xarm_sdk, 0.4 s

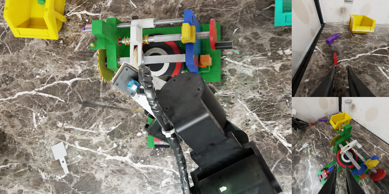R 351 -30 177, 46 68 -58, 83 -56 0, 22. L 294 456 32, 92 -11 -36, -10 -99 5, 31. Camera 299 -189 692, 7 32 -95, 3 -95 -32
right.set_servo_cartesian([350.6, -30.0, 176.9, 179.9, -54.9, 56.3])
right.set_gripper_position(196)
left.set_servo_cartesian([293.6, 456.5, 32.2, 172.8, -68.4, 0.9])
left.set_gripper_position(282)

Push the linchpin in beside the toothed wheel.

right.set_servo_cartesian([350.4, -29.9, 177.0, 179.9, -54.9, 56.3])
right.set_gripper_position(201)
left.set_servo_cartesian([294.0, 473.7, 31.9, 180.3, -69.0, -3.7])
